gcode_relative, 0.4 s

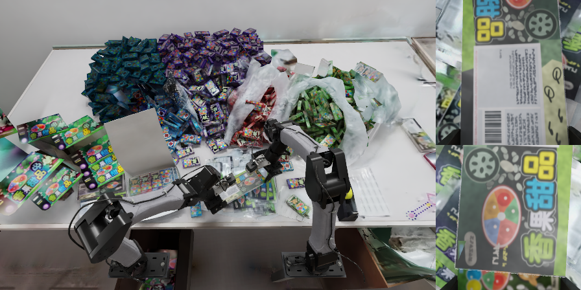R 334 -151 59, -24 35 -91, 85 53 -3, 80. L 241 19 60, 29 -45 -85, -88 -46 -5, 86. Camera -96 4 917, 56 2 -83, 0 -100 -3

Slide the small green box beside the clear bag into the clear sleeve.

T1 G91 G1 X-0.2 Y-0.4 Z0.2 A-0.2 B-0.3 C0.2 S92.0
T2 G91 G1 X1.1 Y0.4 Z-0.9 A0.0 B0.0 C0.0 S75.9
